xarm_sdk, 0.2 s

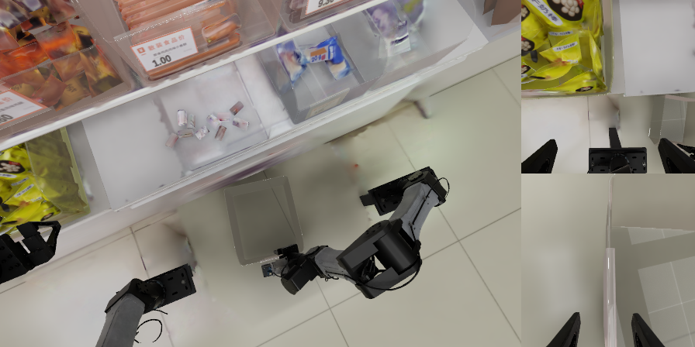R -70 39 -309, 17 48 -86, 98 -17 10, 48. L 197 445 183, 47 -2 -88, 1 -100 3, 95. Camera 69 53 625, 19 -7 -98, -37 -93 0
right.set_servo_cartesian([-70.1, 39.4, -309.3, 173.5, -29.7, 83.3])
right.set_gripper_position(432)
left.set_servo_cartesian([197.3, 444.6, 183.5, 178.2, -27.7, 1.5])
left.set_gripper_position(850)

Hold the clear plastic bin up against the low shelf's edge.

right.set_servo_cartesian([-63.0, 53.2, -332.9, 173.9, -29.6, 83.8])
right.set_gripper_position(423)
